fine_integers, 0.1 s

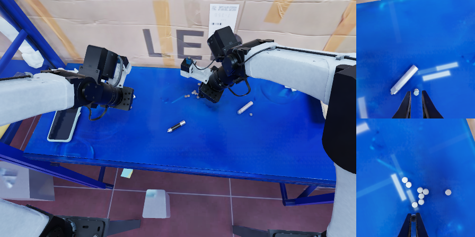R 429 -36 33, 18 40 -90, 92 -40 1, 8. L 389 209 50, 47 -10 -88, -20 -98 0, 17. Camera 60 4 556, 46 6 -89, 6 -100 -4
42883,-3626,3270,-23846,-15600,-5585,813,38873,20859,4958,29785,-2915,7631,1701

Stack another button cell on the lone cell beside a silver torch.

41778,-7360,8565,-25212,-13402,-6799,476,39864,16389,7549,29661,-3041,7776,1772
